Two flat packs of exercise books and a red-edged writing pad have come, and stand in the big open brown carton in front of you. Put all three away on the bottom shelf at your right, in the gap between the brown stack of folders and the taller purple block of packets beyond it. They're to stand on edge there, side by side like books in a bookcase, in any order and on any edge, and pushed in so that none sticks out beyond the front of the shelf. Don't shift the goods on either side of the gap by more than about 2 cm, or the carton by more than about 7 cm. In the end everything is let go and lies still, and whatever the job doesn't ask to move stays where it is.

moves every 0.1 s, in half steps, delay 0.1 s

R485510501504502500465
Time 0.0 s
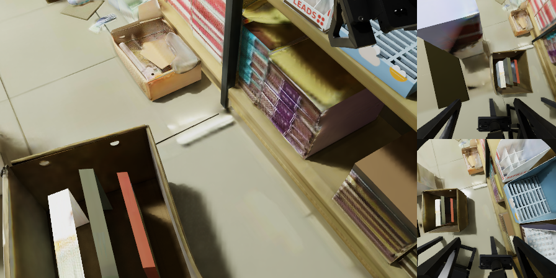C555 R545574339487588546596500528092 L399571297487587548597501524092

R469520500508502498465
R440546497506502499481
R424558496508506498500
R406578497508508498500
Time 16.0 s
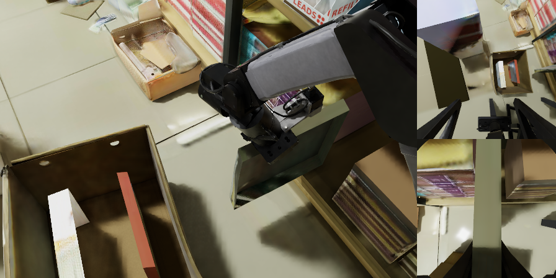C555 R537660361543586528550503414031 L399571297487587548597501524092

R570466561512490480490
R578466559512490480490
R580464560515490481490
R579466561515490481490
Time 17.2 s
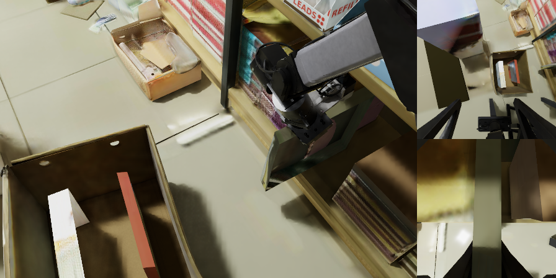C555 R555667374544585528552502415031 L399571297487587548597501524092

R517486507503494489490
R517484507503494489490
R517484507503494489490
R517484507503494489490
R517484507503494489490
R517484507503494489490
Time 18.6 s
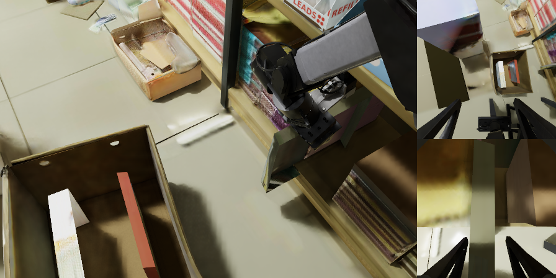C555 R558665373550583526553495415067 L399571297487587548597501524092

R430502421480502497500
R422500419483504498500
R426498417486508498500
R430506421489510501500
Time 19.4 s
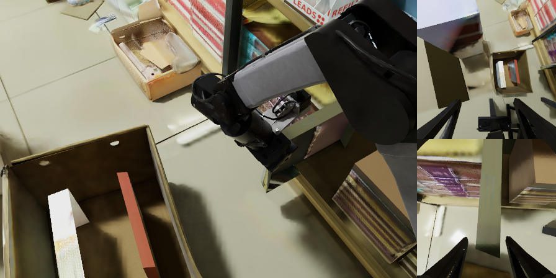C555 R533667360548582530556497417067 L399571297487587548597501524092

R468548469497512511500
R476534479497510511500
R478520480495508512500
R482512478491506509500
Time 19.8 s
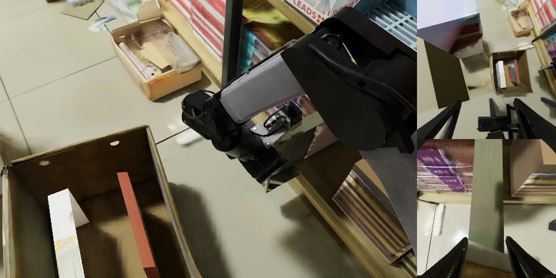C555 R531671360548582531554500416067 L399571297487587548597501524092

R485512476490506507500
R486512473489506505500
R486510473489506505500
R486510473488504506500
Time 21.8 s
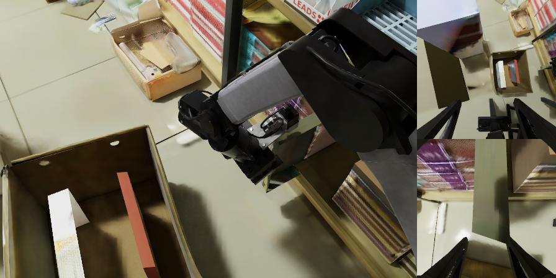C555 R529672359546584530552502415067 L399571297487587548597501524092

R504504487493502499500
R506504490
R505502493
R515512490492504497460
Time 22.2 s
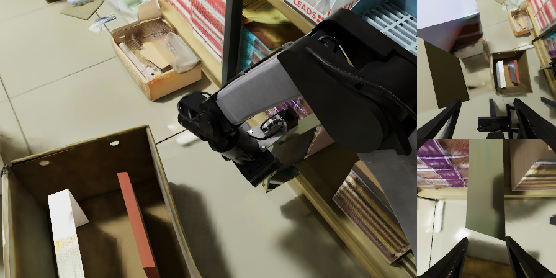C555 R528672358545585528552500415067 L399571297487587548597501524092

R525524487489504497460
R533528490488504495460
R537530492490502494479
R541528497490500494489
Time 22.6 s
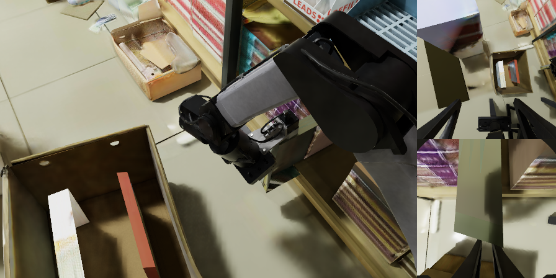C555 R530675356546585525551497414007 L399571297487587548597501524092

R544526498493500495500
R553510520499498494500
R563494540506498495500
R571480560510498497500
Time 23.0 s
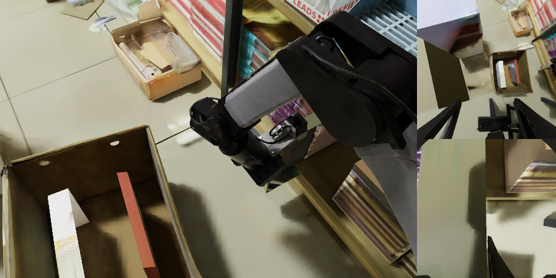C555 R537678357549585521550493414005 L399571297487587548597501524092

R573468572515496499500
R582460581517498498500
R590456587519498497500
R589458589520498494500
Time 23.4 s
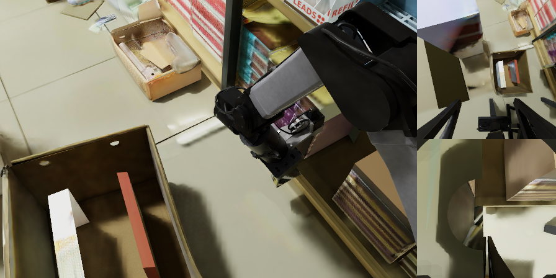C555 R545679361547586520550493414004 L399571297487587548597501524092

R588458588521496493500
R584460585520496494500
R586460584520496494500
R577460580520498494500
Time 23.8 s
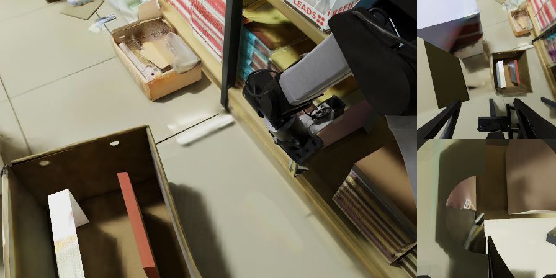C555 R557679370546587520550494414004 L399571297487587548597501524092

R567462573521498493500
R546460559521498493500
R530460550521498493500
R503462519512498494500
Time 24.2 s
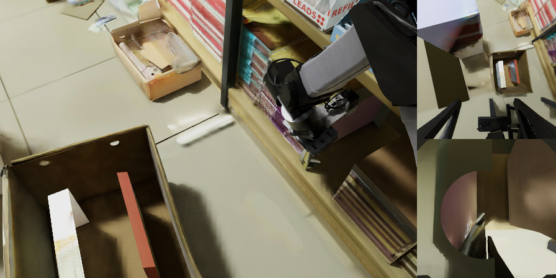C555 R562679373545587520551494414004 L399571297487587548597501524092

R481464489506498495500
R464464487509498495500
R453466484510500497500
R456470493513500500500
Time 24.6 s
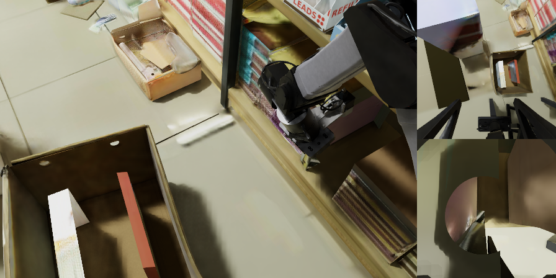C555 R557679371546586521553493415004 L399571297487587548597501524092

R468474503513504500500
R486474512513506500500
R496474513513504498500
R500474518511504499500
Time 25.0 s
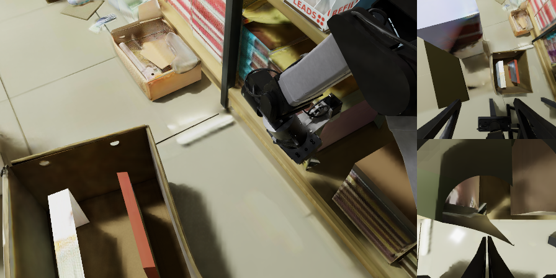C555 R553679369545586522552495415004 L399571297487587548597501524092

R502474517511502499500
R502474517511502499500
R502474517510502497500
R502474517510502497500
R502474517510502497500
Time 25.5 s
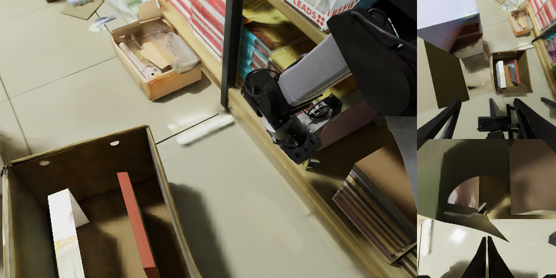C555 R553679369545586522552495415004 L399571297487587548597501524092

R502474517510500497500
R502474517510500497500
R499476516508500498500
R499476516509500500500
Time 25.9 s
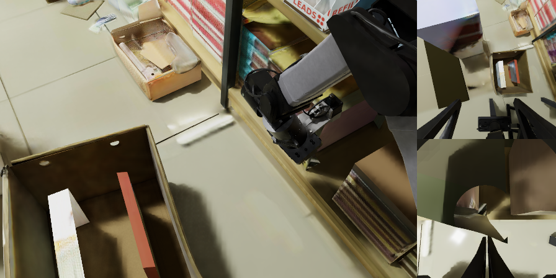C555 R553679369546586523552495414004 L399571297487587548597501524092

R499476516509500500500
R499476516509500500500
R499476516509500500500
R499476516509500500500
R499476516509500500500
R498478514509500500500
R497480513507500501500
R499490507
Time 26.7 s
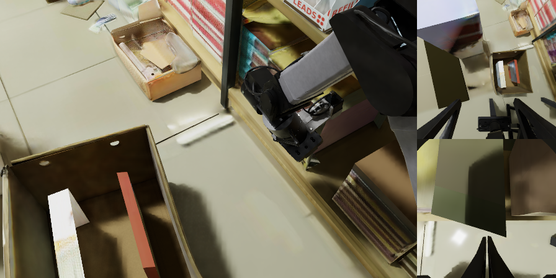C555 R553677370546585525552497414004 L399571297487587548597501524092

R499496503
hold
R480492497503500501540
R462486492505500502540
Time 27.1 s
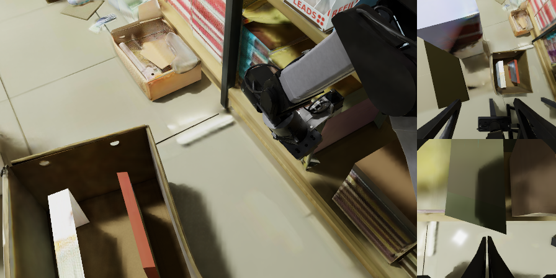C555 R553676371546585526551498414023 L399571297487587548597501524092

R428474474505498502540
R400464459505496502540
R391452432504482498540
R397446409499470494521
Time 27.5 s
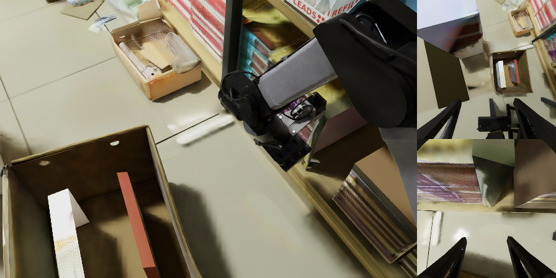C555 R538673365543585531557501418087 L399571297487587548597501524092

R397436405501452493506
R397432409504436494500
R391434415505428493500
R382438424505426493500
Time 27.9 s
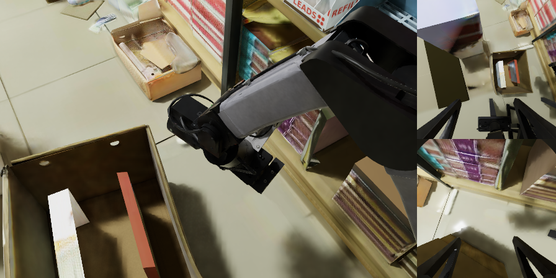C555 R519663352533583544576503436092 L399571297487587548597501524092

R377468426501428488500
R379496427497432481500
R368508435497438481500
R363522440497442481500
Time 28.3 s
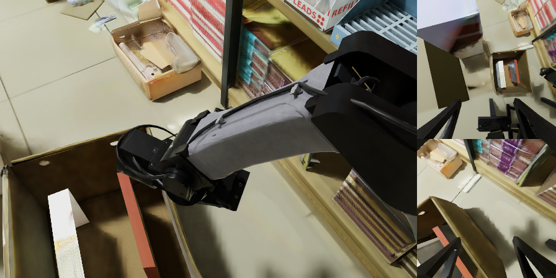C555 R497654338515582556595504468092 L399571297487587548597501524092

R366542441494448485500
R368550440494452488500
R360550442493452495500
R347550439492452502500
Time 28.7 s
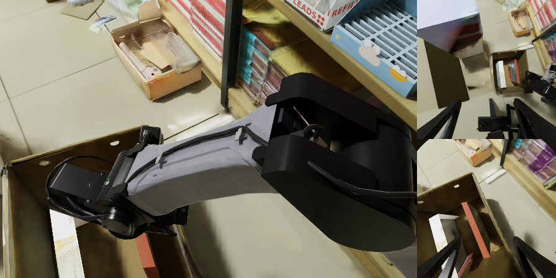C555 R468655328498580559600504497092 L399571297487587548597501524092

R346556437491450505500
R345560436491450505500
R362576443491454505500
R380586450494458505500
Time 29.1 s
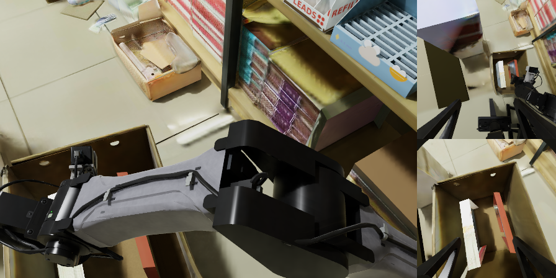C555 R443657319480580557598510519092 L399571297487587548597501524092

R422600462493466499500
R447604471494474496500
R468592478495480494500
R477576482495486496500
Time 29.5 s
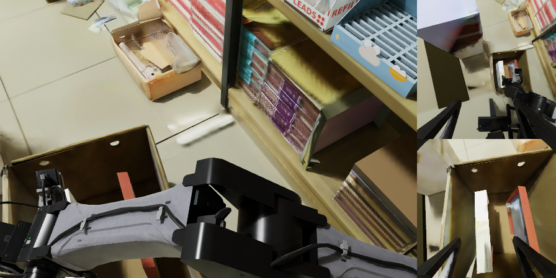C555 R436665315476581554595509529092 L399571297487587548597501524092

R483558484495488498500
R484546486494490501500
R486542487494490501500
R486542489494492501500
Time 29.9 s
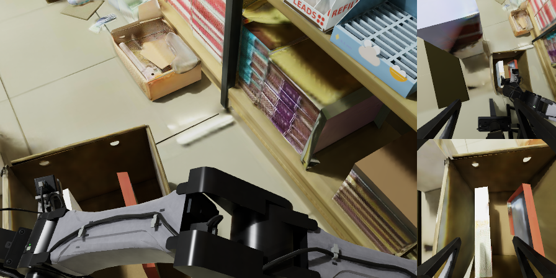C555 R435668314476581554595507531092 L399571297487587548597501524092

R487544489494492501500
R487542489494492501500
R487544489494492501500
R487544489494492501500
R487544489494492501500
R487542489494492501500
R487544489494494501500
R488538490494494501500
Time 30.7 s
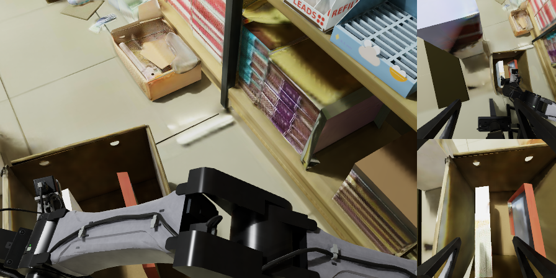C555 R435670314476581553594507532092 L399571297487587548597501524092

R489532492496494502500
R489526492496496502500
R489526492496496502500
R492526493
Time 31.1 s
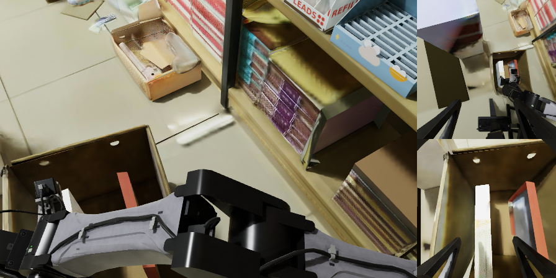C555 R434670314475581553594507533092 L399571297487587548597501524092

R492528493
R492530493
R492528493
R494528492
R494530492
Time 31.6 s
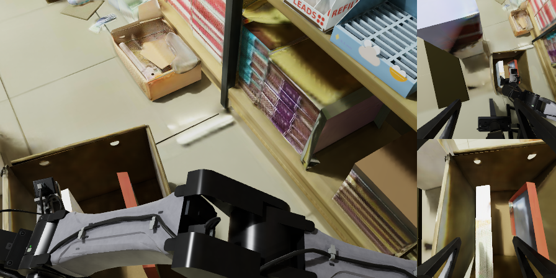C555 R434670314475581553594508533092 L399571297487587548597501524092

R494530492
R494530492
R494530492
R494530492
R496526493
R495520494
R493516495
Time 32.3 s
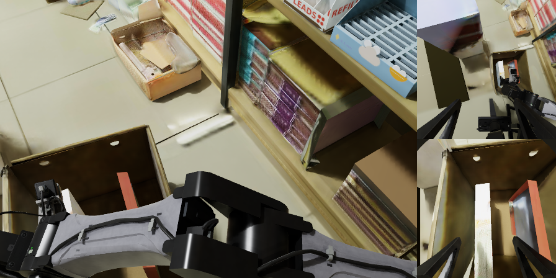C555 R434672314475582552594507533092 L399572297487587548597501524092

R493516495
R490542489496494502500
R486568487496492502500
R486588487496492500500
R492598488496492500500
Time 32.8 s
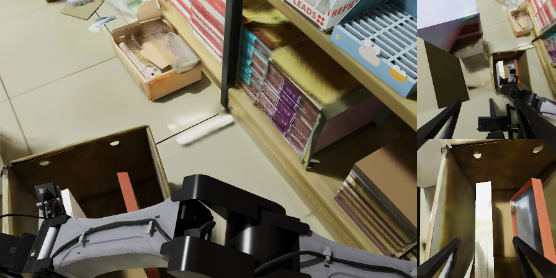C555 R433678313475582551594507534092 L399572297487587548597501524092

R491588491
R488574495497498504500
R486566498
R486562498500500504500
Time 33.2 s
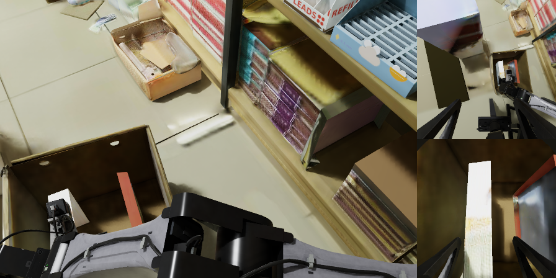C555 R434689312476583551593506535092 L399572297487587548597501524092

R492554497
R495548498
R497532499
R495520498
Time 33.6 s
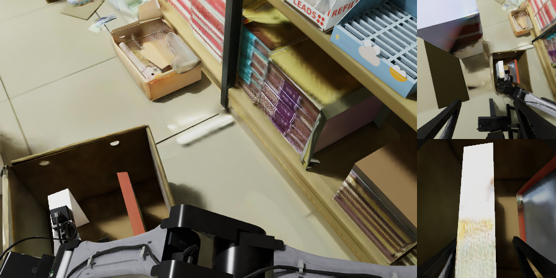C555 R433696312476583551593506535092 L399572297487587548597501524092

R493512499
R493512499
R495512498
R497514499
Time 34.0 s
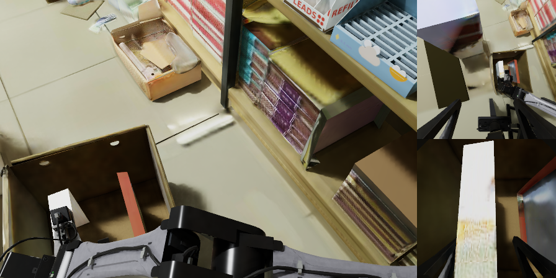C555 R433696313475583551593506535092 L399572297487587548597501524092

R497516499
R497516499
R499516498
R499516498
R499516498
R499516498
R499516498
R499516498
R499516498
R499516498
R499516498
R499514498
R499510498
R497506499
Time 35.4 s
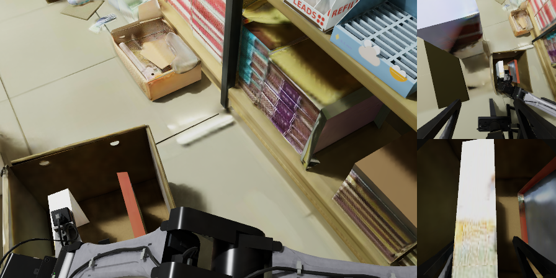C555 R433697313475583551593507535092 L399572297487587548597501524092

R497504499
R497504499
R497504499
R499504498
R499504498
R499504498501500502460
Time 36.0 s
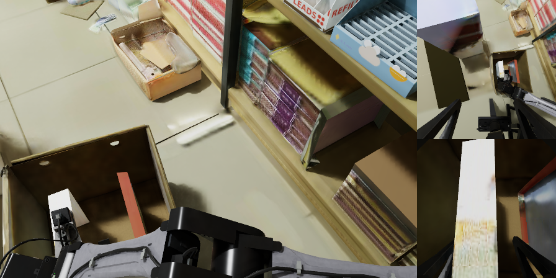C555 R433697313475582551593507535092 L399572297487587548597501524092

R499506498501500502460
R499506498500500500460
R504508500499502498460
R510512502499504498460
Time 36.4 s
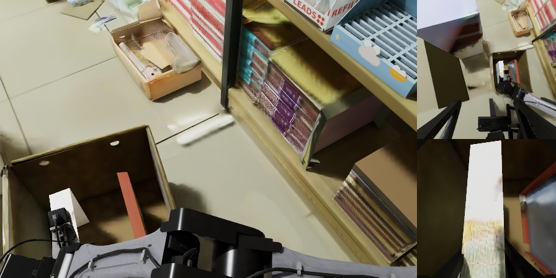C555 R432696312474582551593507537046 L399572297487587548597501524092

R504514500496504502460
R504514500496504502460
R504514500496504502460
R504514500
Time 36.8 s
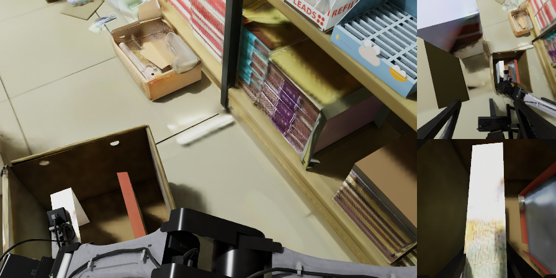C555 R432696312474582552593506537044 L399572297487587548597501524092

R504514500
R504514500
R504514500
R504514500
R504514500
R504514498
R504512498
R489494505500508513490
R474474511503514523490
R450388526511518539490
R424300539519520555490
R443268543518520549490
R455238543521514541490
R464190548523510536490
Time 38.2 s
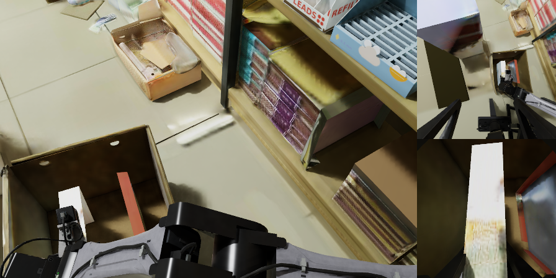C555 R437695312477583551595507531044 L399572297487587548597501524092

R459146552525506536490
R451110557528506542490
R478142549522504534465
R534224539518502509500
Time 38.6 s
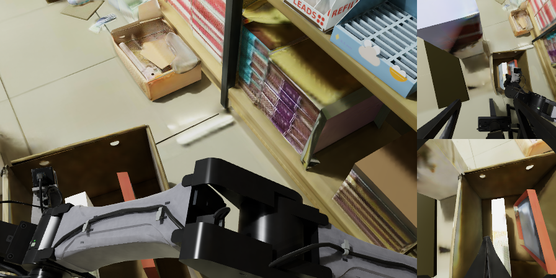C555 R429655316464574557593523529000 L399572297487587548597501524092

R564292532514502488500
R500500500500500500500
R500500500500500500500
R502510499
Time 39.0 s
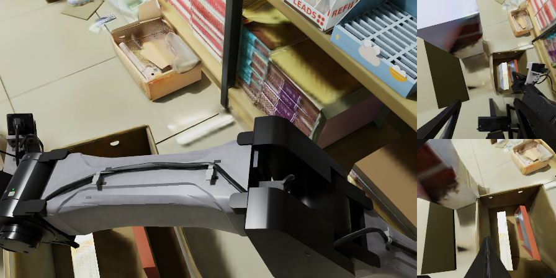C555 R430633319461571559592528527000 L399572297487587548597501524092

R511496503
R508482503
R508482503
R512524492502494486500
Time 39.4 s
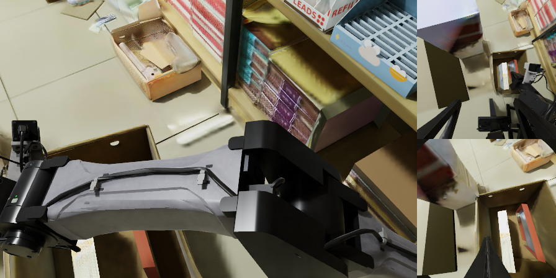C555 R430636319461571558592529526000 L399572297487587548597501524092

R525612469499490458500
R547696447496488435500
R562706441495486429500
R565632451496488444500
R544532475499490467500
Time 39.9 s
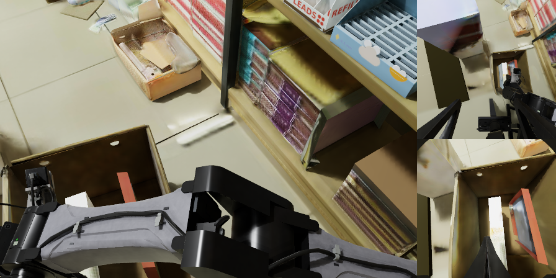C555 R435666313478581555596506529000 L399572297487587548597501524092

R508456498503494492500
R494440505504496500500
R498446505504496498500
R498446505504496498500
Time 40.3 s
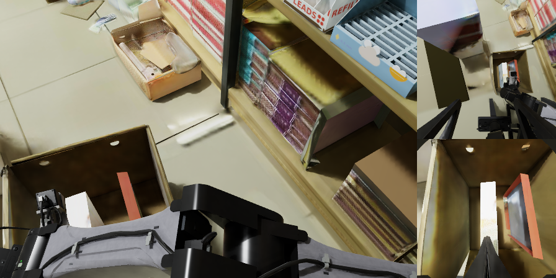C555 R438672310483583553595500530000 L399572297487587548597501524092

R498446505504496498500
R500446504504496498500
R500448504505496497500
R500448504505496497500
R501448506505496497500
R501448506505496497500
R501448506505496497500
R501448506505496497500
R502448508505496497500
R502448508505496497500
